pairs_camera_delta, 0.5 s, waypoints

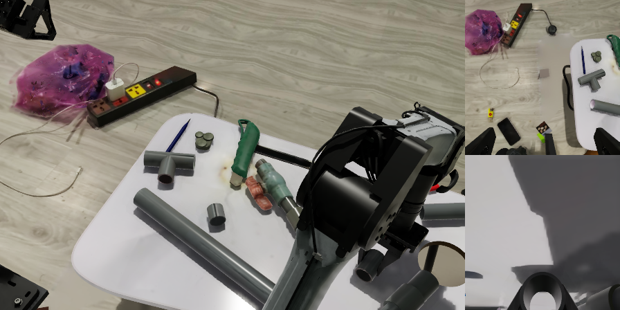R 224 174 913, -24 83 51, 78 47 -41, 29. L -313 -196 854, 25 25 94, 88 34 -32, 95. Camera 817, 0 -66 -75

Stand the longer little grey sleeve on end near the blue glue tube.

R: position x=-11 y=-7 z=-23 rotation rx=+8.0 ry=+9.4 rz=-0.4 grip=-29
